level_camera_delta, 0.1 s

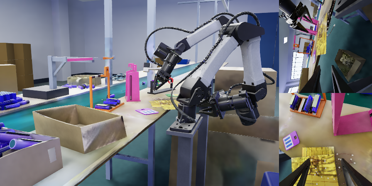R 81 185 1178, -51 84 -20, -5 20 98, 74. L 263 242 988, -78 30 55, 43 90 12, 29. Camera 258, 0 18 98, 100 0 0

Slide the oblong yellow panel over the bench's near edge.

R500500500500500500499 L454512519478510529500
